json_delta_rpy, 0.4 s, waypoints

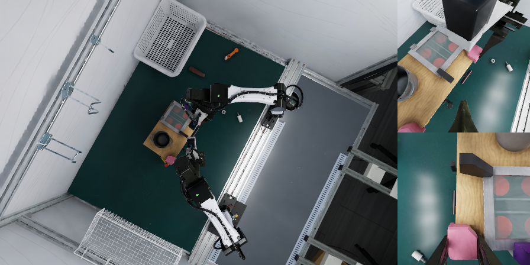R 335 -60 212, 5 50 -86, 99 -11 -1, 38. L 299 65 270, 34 -62 -71, -88 -48 0, 0. Camera 286 43 1378, 2 -4 -100, -89 -46 0

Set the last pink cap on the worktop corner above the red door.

{"right": {"position": {"x": 3.1, "y": 0.1, "z": -0.5}, "rotation": {"roll": 0.1, "pitch": -0.2, "yaw": -0.4}, "grip": 0.00}, "left": {"position": {"x": -0.3, "y": 0.1, "z": -0.3}, "rotation": {"roll": 0.0, "pitch": 0.1, "yaw": 0.0}}}
